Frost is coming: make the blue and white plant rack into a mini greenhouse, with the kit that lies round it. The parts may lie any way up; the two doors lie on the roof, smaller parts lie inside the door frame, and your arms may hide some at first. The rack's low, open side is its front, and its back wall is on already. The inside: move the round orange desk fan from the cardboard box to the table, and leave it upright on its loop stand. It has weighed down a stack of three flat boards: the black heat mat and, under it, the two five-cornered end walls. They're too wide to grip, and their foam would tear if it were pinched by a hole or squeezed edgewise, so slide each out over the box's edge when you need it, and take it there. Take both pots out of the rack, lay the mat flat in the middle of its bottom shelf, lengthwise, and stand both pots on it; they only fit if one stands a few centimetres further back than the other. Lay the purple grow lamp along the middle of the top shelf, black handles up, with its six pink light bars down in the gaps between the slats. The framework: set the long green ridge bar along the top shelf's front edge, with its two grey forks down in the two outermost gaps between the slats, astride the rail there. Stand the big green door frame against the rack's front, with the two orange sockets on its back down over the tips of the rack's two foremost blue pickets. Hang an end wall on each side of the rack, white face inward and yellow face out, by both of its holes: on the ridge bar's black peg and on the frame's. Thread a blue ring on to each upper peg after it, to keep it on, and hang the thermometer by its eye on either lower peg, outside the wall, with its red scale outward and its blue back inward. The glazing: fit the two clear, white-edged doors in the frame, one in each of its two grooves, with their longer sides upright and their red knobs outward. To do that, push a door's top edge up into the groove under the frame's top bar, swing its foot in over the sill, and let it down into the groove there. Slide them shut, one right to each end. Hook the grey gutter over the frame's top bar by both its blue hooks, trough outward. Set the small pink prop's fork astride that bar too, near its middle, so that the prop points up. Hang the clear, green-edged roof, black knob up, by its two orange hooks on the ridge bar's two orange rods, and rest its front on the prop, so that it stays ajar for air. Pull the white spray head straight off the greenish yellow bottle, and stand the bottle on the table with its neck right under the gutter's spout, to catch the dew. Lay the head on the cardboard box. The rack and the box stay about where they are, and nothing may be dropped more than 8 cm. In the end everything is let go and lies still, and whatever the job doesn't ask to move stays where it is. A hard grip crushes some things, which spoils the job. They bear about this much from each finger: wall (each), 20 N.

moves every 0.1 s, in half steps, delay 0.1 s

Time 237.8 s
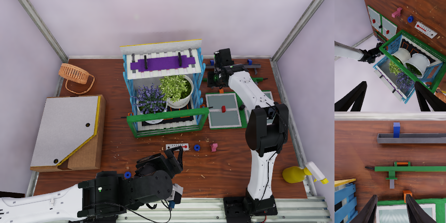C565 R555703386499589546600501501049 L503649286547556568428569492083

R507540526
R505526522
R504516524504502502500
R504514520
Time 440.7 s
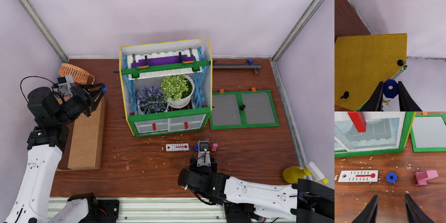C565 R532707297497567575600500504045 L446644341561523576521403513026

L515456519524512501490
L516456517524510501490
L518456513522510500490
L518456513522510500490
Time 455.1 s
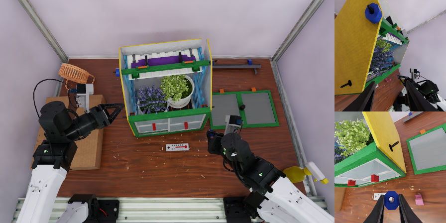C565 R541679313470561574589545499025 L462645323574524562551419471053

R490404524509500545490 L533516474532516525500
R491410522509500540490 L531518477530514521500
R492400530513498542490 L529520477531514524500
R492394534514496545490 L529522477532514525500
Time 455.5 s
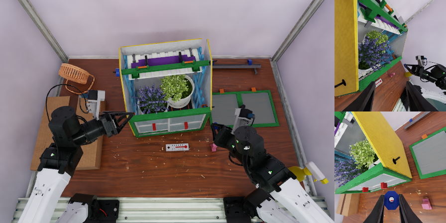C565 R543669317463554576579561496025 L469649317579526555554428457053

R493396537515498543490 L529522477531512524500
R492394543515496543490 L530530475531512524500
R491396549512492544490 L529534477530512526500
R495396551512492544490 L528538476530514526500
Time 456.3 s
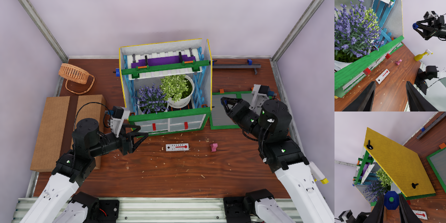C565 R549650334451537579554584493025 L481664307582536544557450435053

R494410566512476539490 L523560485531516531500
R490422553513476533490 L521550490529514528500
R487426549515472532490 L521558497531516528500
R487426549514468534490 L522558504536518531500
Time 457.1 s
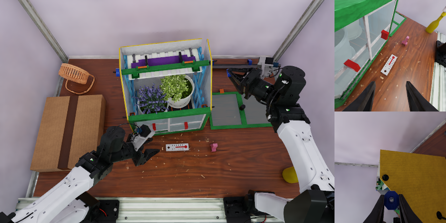C565 R553642356430520568525597497025 L490687301578554533549481415053

R471460528515486510490 L519544520531520518500
R471466537515490505490 L521554517526520520500
R478472527512492504490 L514554512520516519500
R483474512510494503490 L510542507518514513500
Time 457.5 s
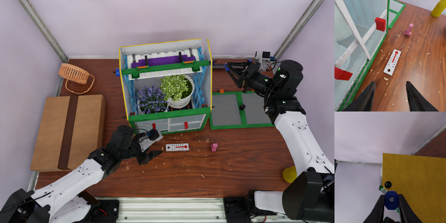C565 R551641361426516565520598500025 L492697303575559530542492410053

R490470502511496501490 L507532508514510512500
R490468502511496501490 L504528504511508510500
R491470500511496501490 L504524504510506507500
R491470500511496501490 L504518504508506506500
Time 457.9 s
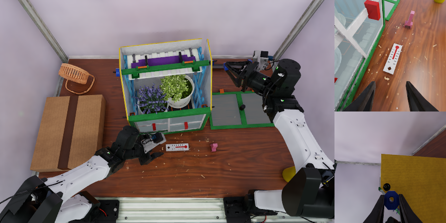C565 R551642362426516565520598499025 L493703303573563527537497407053

R491472500509496500490 L503518504506504505500
R491472500509496500490 L504516502506504505500
R491472500509496500490 L504516502506504505500
R491474500509496500490 L504516502506504505500
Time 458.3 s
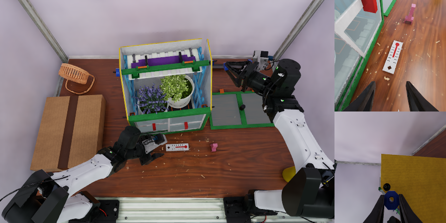C565 R551642362426516565520598499025 L494706303572565526536498407053

R491474500509496500490 L501512503506504505500
R491478500507496499490 L501506503505502503500
R492484498506498501490 L501500503506502501500
R496492500 L501498503506500501500
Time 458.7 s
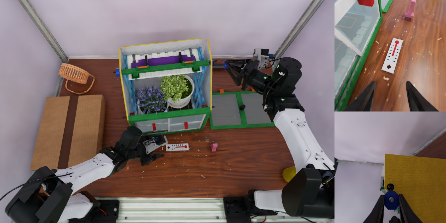C565 R550639362425514565520598502025 L494708303571566525534499406053

hold
hold
hold
R501504498
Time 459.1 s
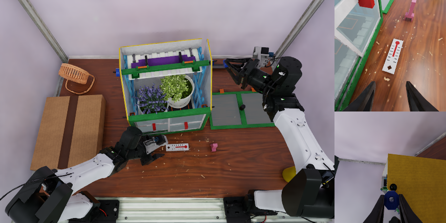C565 R550638362425513565520598504025 L494708303571566526534500406053

R501506498
R501506498
R501506498
R501506498
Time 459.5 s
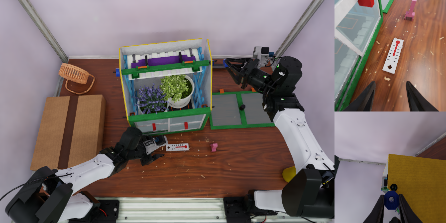C565 R550638362425512565520598504025 L494708303570566527534501406053

R501506498
R501504498
hold
hold
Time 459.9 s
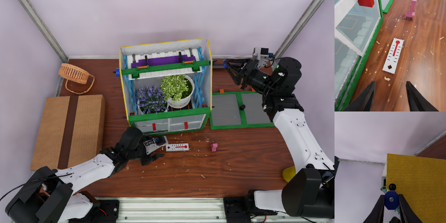C565 R550639362425513565520598503025 L494708303570566527534501406053

hold
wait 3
R500498513
R499498524
R499498529
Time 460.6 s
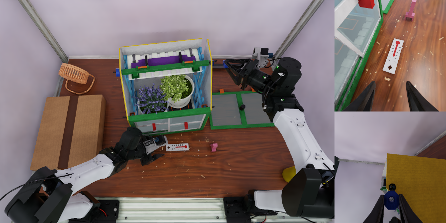C565 R550639362425513565520598503025 L494708303571566527534501406053

R495496533
R489494530
R487492527
R486492520
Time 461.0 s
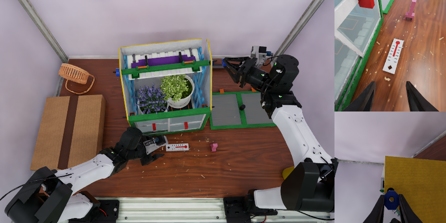C565 R549640365424514564519598502025 L494708303571566527534501406053

R486494515
R485494513
R485494513
R492496512
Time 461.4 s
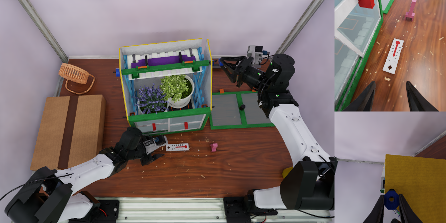C565 R546640365423514563519598502025 L494708303571566527534501406053

R498496513
R503498513
R501498512
R501498512
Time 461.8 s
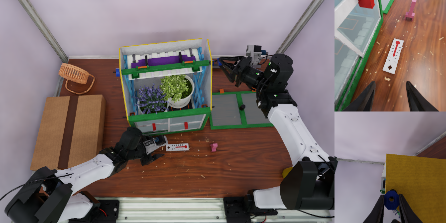C565 R545639365424513563519598503025 L494708303571566527534501406053

R501500512
R502498510
R500500509
R499498506
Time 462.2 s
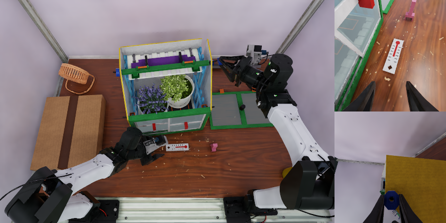C565 R545640366424513564520598503025 L494708303571566527534501406053

R498494504
R499492502
R500492500
hold
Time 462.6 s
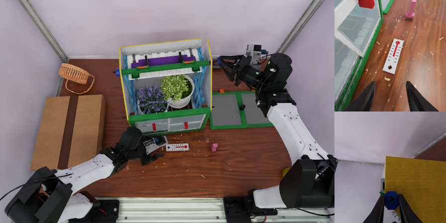C565 R545640366425513564520598503025 L494708303571566527534501406053

hold
R496500500
R491502500
R486502497
R484504497
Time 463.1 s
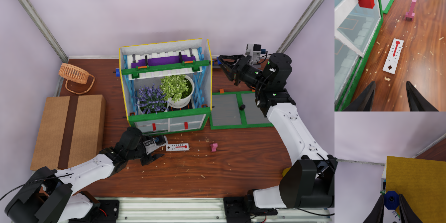C565 R544639366424513564520598503025 L494708303571566527534501406053

R490504497
R495506497
R496504496
R496504496
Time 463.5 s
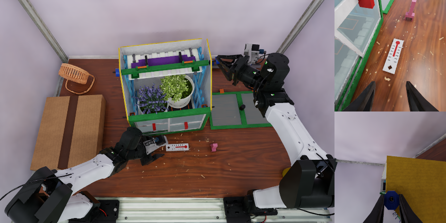C565 R543639367425513565520598503025 L494708303571566527534501406053

R496504496
R496504496
R497504496
R497504496
R499504497
R499504497
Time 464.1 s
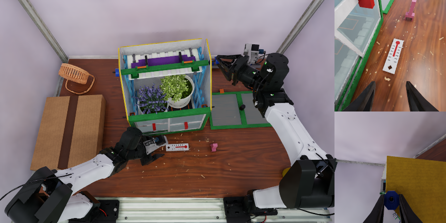C565 R543639367425513565520598503025 L494708303571566527534501406053

R499504497
R499504497
R499504497
R502504496
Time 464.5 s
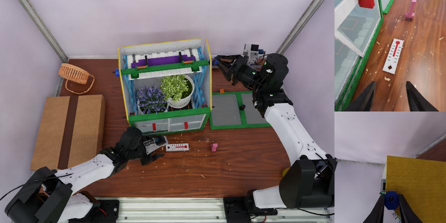C565 R543639367425513565520598504025 L494708303571566527534501406053

R501502498
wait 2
R496500498
R490502497
R484504497
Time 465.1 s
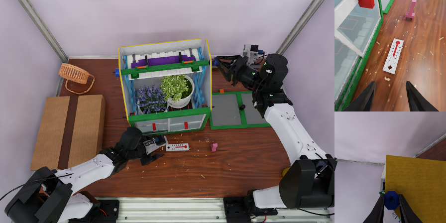C565 R542640366425513565520598504025 L494708303571566527534501406053

R486504497
R494502499
hold
hold
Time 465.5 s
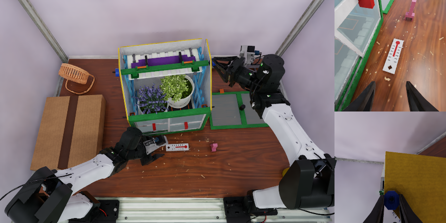C565 R540641366424513563519598503025 L494708303571566527534501406053

hold
R502500501501502498520
R502498501501502498520
R502498501500502500517
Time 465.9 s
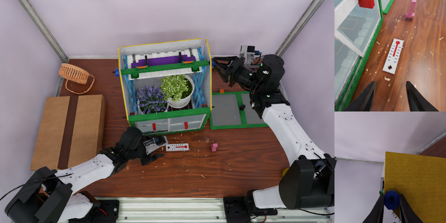C565 R540641366424513563519598503034 L494708303571566527534501406053

hold
hold
hold
hold
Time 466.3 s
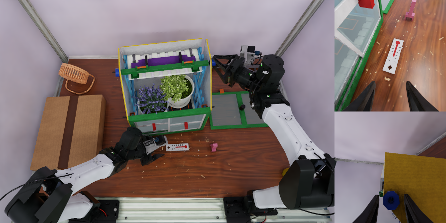C565 R540641366424513564520598503043 L494708303571566527534501406053

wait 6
L522504515504498497500
L538508528506496492500
L541510534508494493500
L540510537508494493500
L539502539510494494500
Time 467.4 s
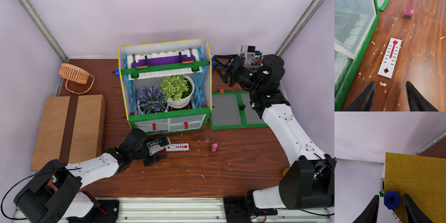C565 R540640366424513564520598503043 L497712303571566525533500406053

L538500536510494494500
L529500532509494495500
L522502529505494498500
L518502527505494498500
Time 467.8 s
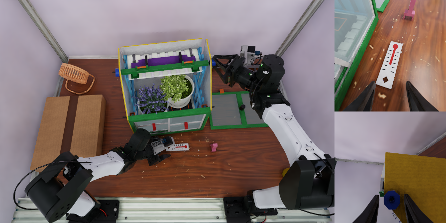C565 R540641366424513564520598503043 L501714304572565525533500406053

L519506525504496500500
L516510521
L517512520502496501500
L515508519
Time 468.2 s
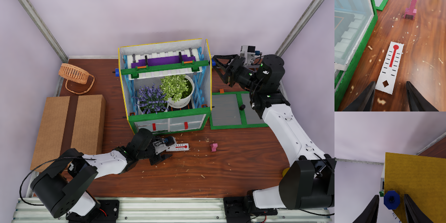C565 R540641366424513564520598503043 L502715305572565525532500405053

L514502520
L508504520504494502500
L506504519502494501500
L506502519
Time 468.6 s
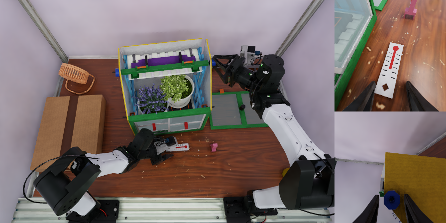C565 R540641366424513564520598503043 L504716305572565524532500405053

L505502518
L505504518
L504502515
L500502509
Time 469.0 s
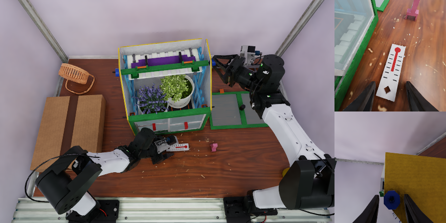C565 R540641366424513564520598503043 L504716306572565525533500406053

L498502504
hold
L499502502500500500460
L500502500500500500460
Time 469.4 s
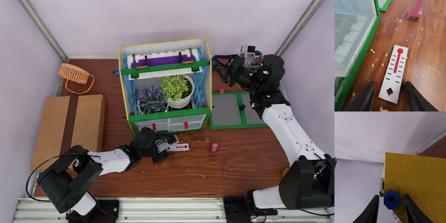C565 R540641366424513564520598503043 L505716307571565527535501406045

L498504499499500502464
L497504496499502502471
L497504496499502502471
L497504496499502502471
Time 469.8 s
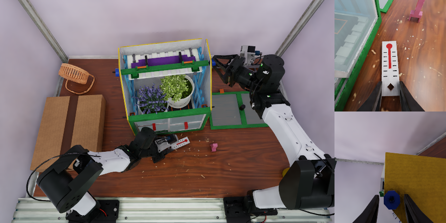C565 R540641366424513564520598503043 L505716308571565527535502406030

L497504496
L497504496
L497504496
L497504496
L497504496
L497504496
L498504495
L500504496
L500504496
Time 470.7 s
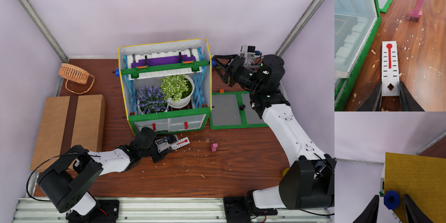C565 R540641366424513564520598503043 L505716308571565527534502406030

L499504497
L499504497
L499504497
L499502497
L499504497
L499502497
L499502497
L497502496
L499502497
L499502497
L499502497
L499502497
L499502497
L499502497
L499502497
hold
L487490480489496504490
L477478462479494507490
L467456446468488506490
L466438438463482502490
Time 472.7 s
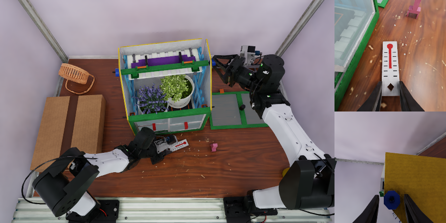C565 R540641366424513564520598503043 L502716304568569523535496407030

L476440453472484497490
L476440455471478495490
L473442451466474497490
L482450464476478495490
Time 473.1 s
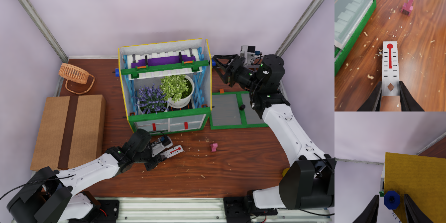C565 R540641366424513564520598503043 L497709295564575516544481412030

L481440471478476491490
L478438476476472490490
L472432480474464489490
L474428485475460488490
